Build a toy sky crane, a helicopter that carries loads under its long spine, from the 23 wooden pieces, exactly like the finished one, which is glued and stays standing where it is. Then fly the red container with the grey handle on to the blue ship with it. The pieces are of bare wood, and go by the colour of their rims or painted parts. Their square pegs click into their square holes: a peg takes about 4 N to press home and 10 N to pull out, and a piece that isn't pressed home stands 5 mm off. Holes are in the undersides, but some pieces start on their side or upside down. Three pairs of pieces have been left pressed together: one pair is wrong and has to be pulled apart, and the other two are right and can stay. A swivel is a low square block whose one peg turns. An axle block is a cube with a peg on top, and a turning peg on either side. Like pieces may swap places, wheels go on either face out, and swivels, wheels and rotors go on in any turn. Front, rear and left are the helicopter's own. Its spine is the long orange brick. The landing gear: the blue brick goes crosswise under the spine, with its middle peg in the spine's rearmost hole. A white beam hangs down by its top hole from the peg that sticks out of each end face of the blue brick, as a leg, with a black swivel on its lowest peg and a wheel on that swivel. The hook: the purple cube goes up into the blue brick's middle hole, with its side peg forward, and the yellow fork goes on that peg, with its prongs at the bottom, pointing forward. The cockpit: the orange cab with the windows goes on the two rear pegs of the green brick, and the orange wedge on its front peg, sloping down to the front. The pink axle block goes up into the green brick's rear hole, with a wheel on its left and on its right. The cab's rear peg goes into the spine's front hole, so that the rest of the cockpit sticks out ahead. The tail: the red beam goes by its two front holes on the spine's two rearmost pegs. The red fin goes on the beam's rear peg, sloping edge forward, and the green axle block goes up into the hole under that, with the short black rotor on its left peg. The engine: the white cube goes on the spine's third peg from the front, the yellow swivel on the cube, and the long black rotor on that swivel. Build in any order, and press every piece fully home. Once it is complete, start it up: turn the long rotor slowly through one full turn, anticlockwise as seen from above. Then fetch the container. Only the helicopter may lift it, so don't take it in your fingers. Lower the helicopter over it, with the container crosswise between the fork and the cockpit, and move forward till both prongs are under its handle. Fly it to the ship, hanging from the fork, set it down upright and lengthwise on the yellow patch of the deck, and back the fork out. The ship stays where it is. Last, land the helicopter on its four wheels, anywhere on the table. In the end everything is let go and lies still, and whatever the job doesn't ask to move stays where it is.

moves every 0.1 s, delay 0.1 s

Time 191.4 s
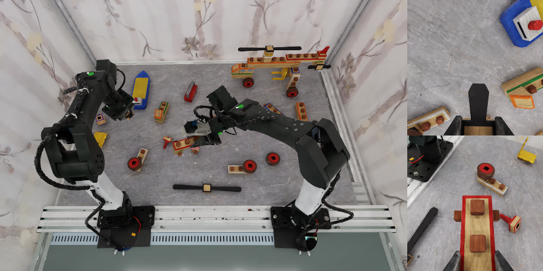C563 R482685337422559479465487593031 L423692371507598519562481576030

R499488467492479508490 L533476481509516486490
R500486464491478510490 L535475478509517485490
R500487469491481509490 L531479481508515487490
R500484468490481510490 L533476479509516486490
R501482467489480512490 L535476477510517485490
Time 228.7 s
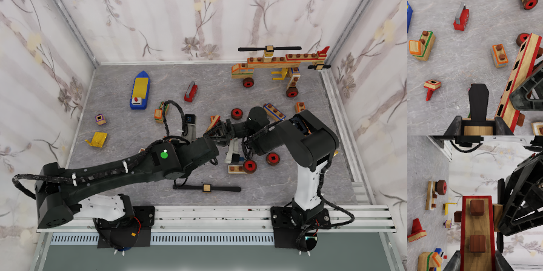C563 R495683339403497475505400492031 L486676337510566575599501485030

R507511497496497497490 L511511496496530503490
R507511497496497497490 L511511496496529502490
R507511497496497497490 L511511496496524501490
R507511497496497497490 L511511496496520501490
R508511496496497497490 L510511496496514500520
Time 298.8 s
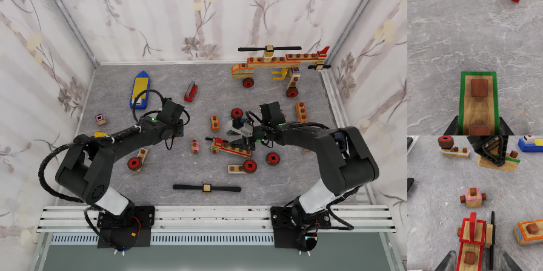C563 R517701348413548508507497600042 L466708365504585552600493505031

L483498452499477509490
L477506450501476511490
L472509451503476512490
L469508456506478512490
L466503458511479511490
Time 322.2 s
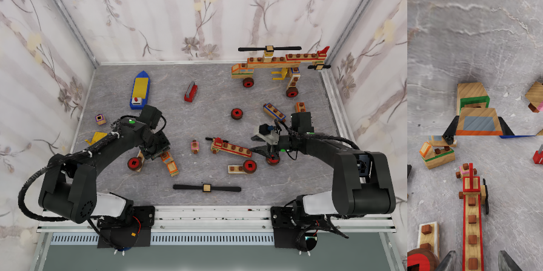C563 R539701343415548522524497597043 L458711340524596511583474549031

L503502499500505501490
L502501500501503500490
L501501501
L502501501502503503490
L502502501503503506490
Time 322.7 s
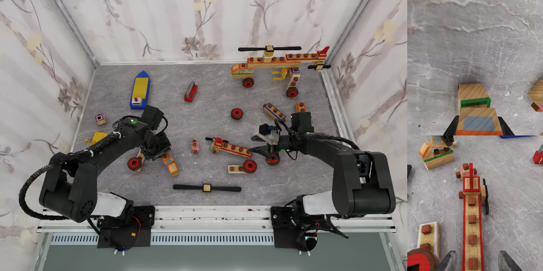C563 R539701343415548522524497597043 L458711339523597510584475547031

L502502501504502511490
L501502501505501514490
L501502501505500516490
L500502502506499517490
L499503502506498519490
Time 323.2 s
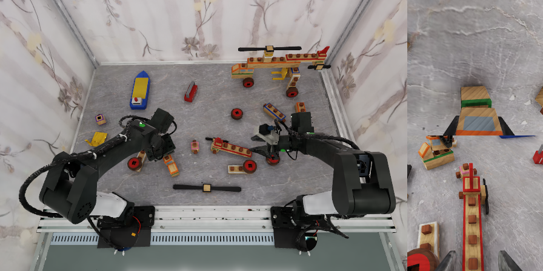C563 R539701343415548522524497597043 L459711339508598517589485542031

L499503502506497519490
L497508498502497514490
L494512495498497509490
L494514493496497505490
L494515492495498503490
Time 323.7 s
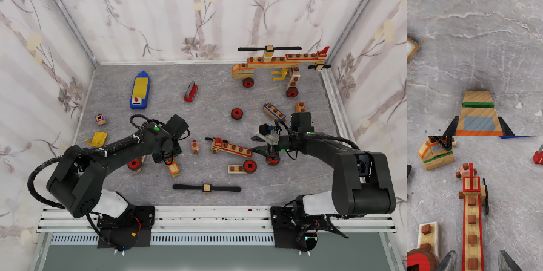C563 R539701343415548522524497597043 L460712339492597522591498542031

L494512493496498501490
L494512493497499499490
L494511492498499501490
L495511491498499504490
L495511492495499506490
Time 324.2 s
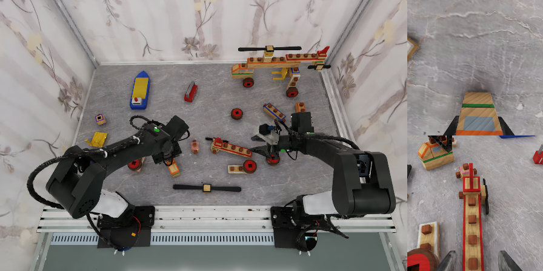C563 R539701343415548522524497597043 L460713339492597524591497542031

L494512493493499508490
L494512493491499505490
L493512493490499501490
L493512492493499498490
L495512492495499496490
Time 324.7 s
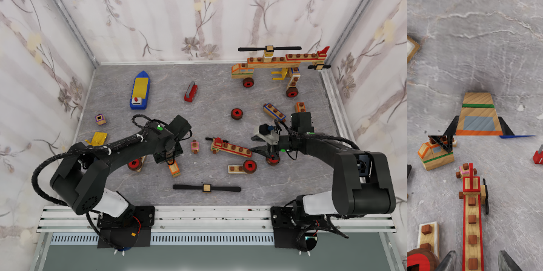C563 R539701343415548522524497597043 L460713339489597522591501542031

L495512492498500498490
L495511492500500500490
L495511492498500504490
L495511493496500507490
L494512493492499507490
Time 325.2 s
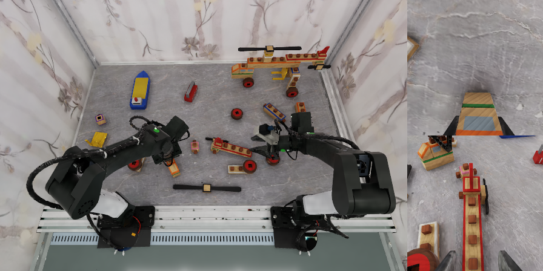C563 R539701343415548522524497597043 L460713339492597524590497543031

L494512493490499506490
L493512492491499502490
L493512492492499498490
L495512492495500496490
L495512492498500497490
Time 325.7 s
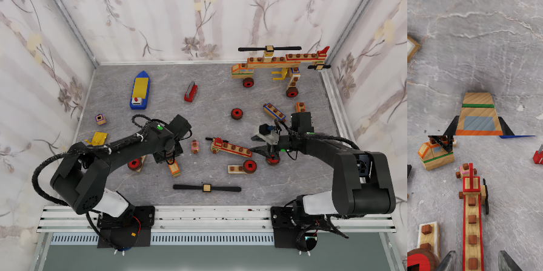C563 R539701343415548522524497597043 L460713339489597522590500543031

L495512491497501500490
L496512492495500503490
L497505498497500503490
L498497504500499502490
L499495506502499501490
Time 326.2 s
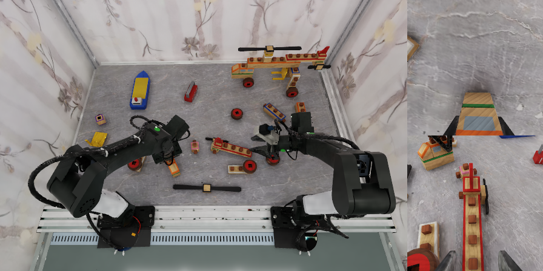C563 R539701343415548522524497597043 L460713339491597523590498543031

L500492509503499501490
L500492509503499501490
L500492509503499501490
L499492508503499501490
L499492508503499501490
L498494506
L498496503
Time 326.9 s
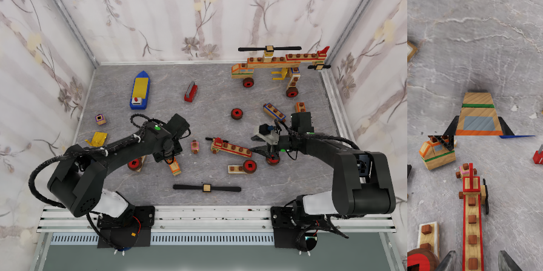C563 R539701343415548522524497597043 L460711340492597525590497543031

L497499500
L498499500
hold
hold
hold
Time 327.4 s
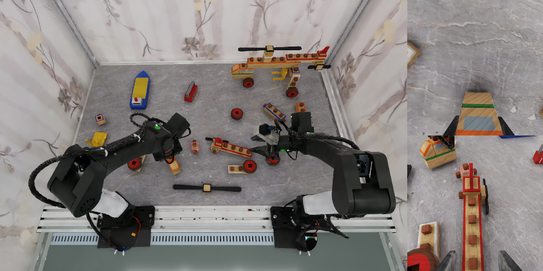C563 R539701343415548522524497597043 L460711341490596525590498543031

hold
L500488500
L500475500
L504470501499507501490
L507471501499513503490
L508477500498520505490
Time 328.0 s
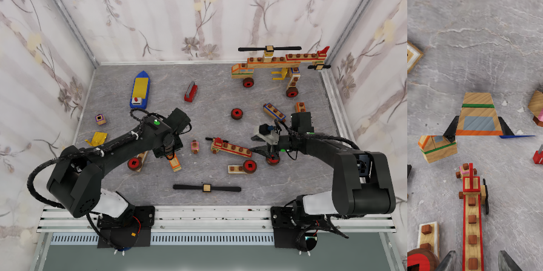C563 R539701343415548522524497597043 L461704342491596526591497542031

L509482499496525507490
L512485499496528508490
L514487499496529508490
L514488499496530508490
L513488499496530508490
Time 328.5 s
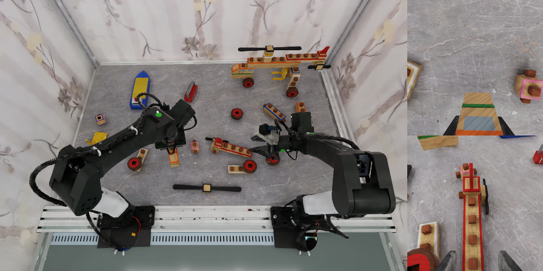C563 R539701343415548522524497597043 L467696344492596527599505513031

L514487499496530508490
L515487498496530508490
L515488498496530508490
L514488497496530508490
L514489497496530508490
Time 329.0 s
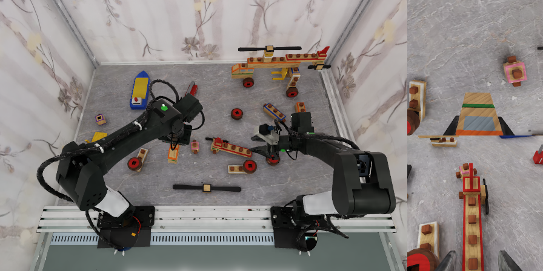C563 R539701343415548522524497597043 L472690345493596527598512482031

L514490497496530507490
L515496497497530507490
L516501497497530507490
L517506497497530507490
L519508499497530507490
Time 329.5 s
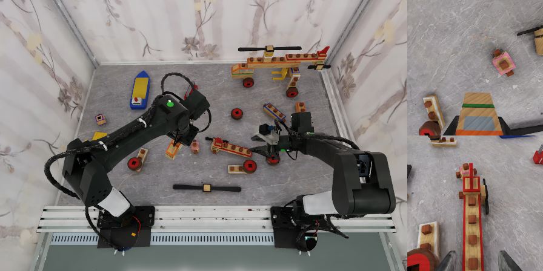C563 R539701343415548522524497597043 L478687345493596527583520448031

L519509500497530506490
L521509501498530505490
L521509501498530505490
L523508501499530504490
L524508501499530504490
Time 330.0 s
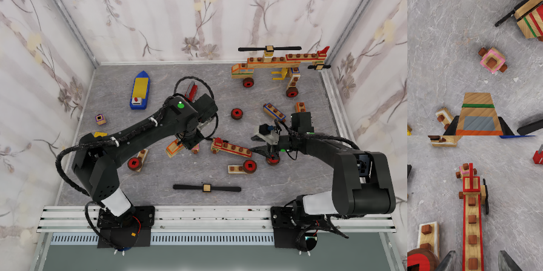C563 R539701343415548522524497597043 L483691344492597525559525423031

L524508501499531503490
L524509501499530503490
L524510501499530503490
L524509501499529503490
L523509500499527502490
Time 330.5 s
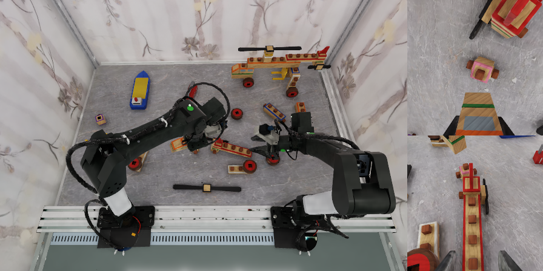C563 R539701343415548522524497597043 L488695343493597525528526408031

L519506500500520500490
L513506501500514499490
L510507502500509498490
L507510502499506498490
L505513501499505498490
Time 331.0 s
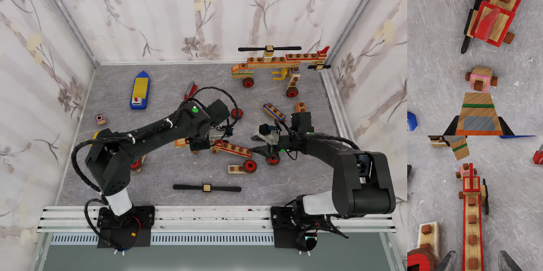C563 R539701343415548522524497597043 L491696344495596527513527405031

L503516500498504499490
L503515499498504499490
L504512498498503499490
L504509498498503498490
L503509498498502498490
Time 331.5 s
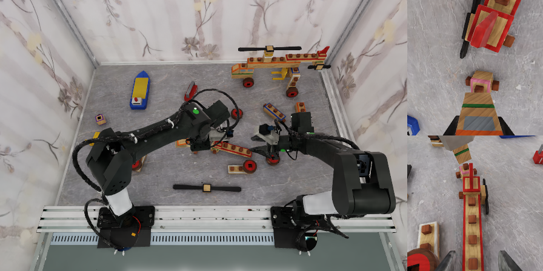C563 R539701343415548522524497597043 L492698344495596527510528404031

L503509497498502499490
L502509497
L502506498
L502504499
L502502500
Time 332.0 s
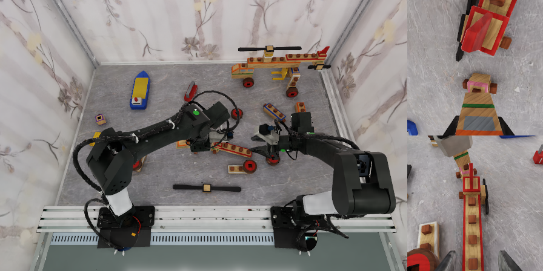C563 R539701343415548522524497597043 L492700344496597526508526404031

hold
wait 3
L498502501
L498505502
L497506502
L497506503
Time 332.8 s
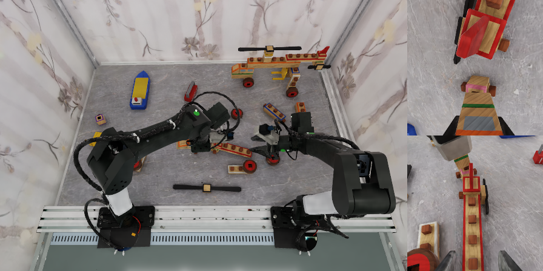C563 R539701343415548522524497597043 L493701344497597525508526404031

L498505504
L498504505
L499502504
L499501503
L500500502
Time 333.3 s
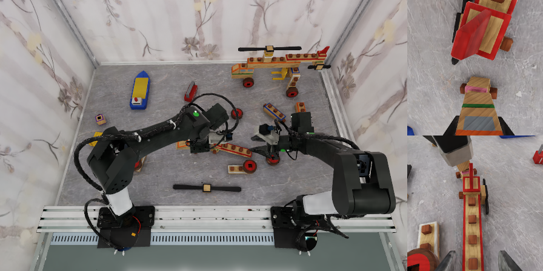C563 R539701343415548522524497597043 L492703344497597525508526404031

hold
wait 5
L498501501
L497501502
L496502503
L496500503
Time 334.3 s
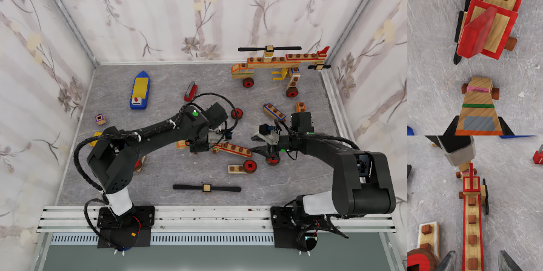C563 R539701343415548522524497597043 L491703345496597525508526404031

L497500503
L497499502
L498499501
L499498501
L499499501
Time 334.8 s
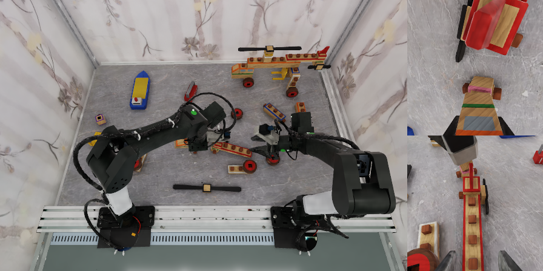C563 R539701343415548522524497597043 L490704346496597525508525404031

L498498501
L498499501
L499499501
L499499501
L499499501
L499499501
L499499501
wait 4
L499499500500501500490
L498500501
L498502501
L499502501
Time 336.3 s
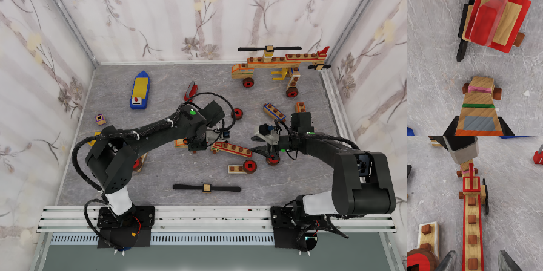C563 R539701343415548522524497597043 L490704347497597525508525404031

L500503500
L499503500498501498490
L498503501496501496490
L497503501493500492490
L497503502490501489490
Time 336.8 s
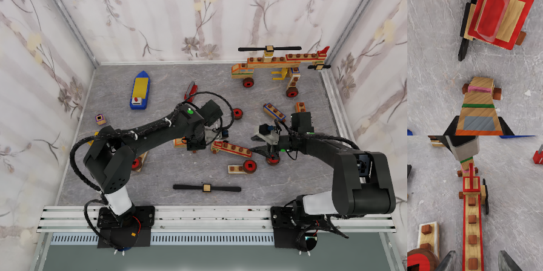C563 R539701343415548522524497597043 L489704347501597523509523403031

L497503500488501486490
L499503499486502485490
L500504497485503483490
L501504497485504483490
L502510492487504489490
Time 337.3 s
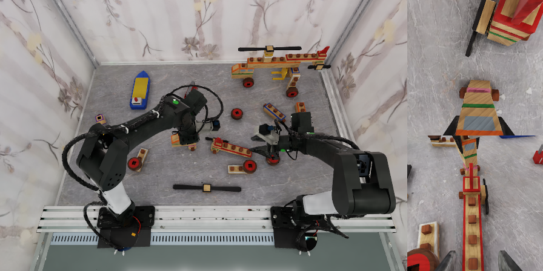C563 R539701343415548522524497597043 L485704351518598510515508401031

L503515488490504495490
L505516486491504498490
L504518485491503500490
L505517485491503502490
L505517485491503504490
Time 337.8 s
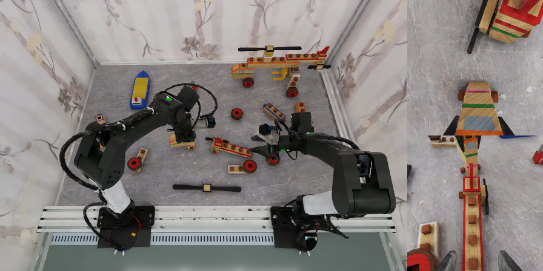C563 R539701343415548522524497597043 L484704351521597508515505401031

L504517486489503502490
L503517488488503500490
L503516488490503498490
L504515486492503495490
L504515485495503497490
L505514484498503500490
